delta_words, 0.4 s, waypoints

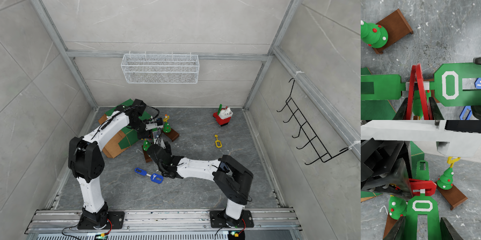R -103 720 450, -27 39 88, 96 -1 29, 43. L -148 731 502, 40 91 10, 24 0 -97, 25. Camera 876, 2 76 65, 100 -2 0

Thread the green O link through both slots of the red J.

R left 2 down 1 tipaway 5 cw 1 tipright 15 close 43 L up 1 tipaway 0 close 13
